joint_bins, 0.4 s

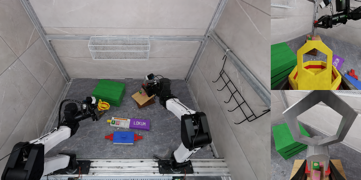R joints 12 94 61 12 -27 -10, 464 -136 220, 73 61 -31, 64 -77 0, 32. L joints -7 69 23 33 52 4, 298 136 200, 50 -86 -12, -85 -52 10, 67. Camera -138 -54 877, 65 -1 -76, -1 -100 1

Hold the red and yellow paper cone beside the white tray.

128 128 128 128 128 128 80 128 128 128 128 127 128 167
